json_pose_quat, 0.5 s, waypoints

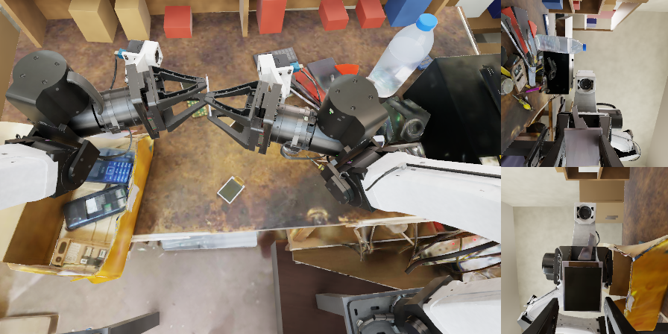R 328 -8 213, 35 94 0, 0 0 -100, 45. L 358 13 211, 17 -99 -1, 3 -1 100, 34. Camera 86 -17 590, 36 -8 -93, -11 -99 4
{"right": {"position": [0.328, -0.008, 0.213], "rotation": [0.696, -0.696, 0.126, -0.123], "gripper": 0.045}, "left": {"position": [0.358, 0.013, 0.211], "rotation": [0.702, 0.707, 0.072, 0.050], "gripper": 0.034}}

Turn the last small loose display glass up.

{"right": {"position": [0.328, -0.008, 0.211], "rotation": [0.695, -0.697, 0.127, -0.121], "gripper": 0.031}, "left": {"position": [0.358, 0.012, 0.211], "rotation": [0.701, 0.707, 0.072, 0.049], "gripper": 0.058}}
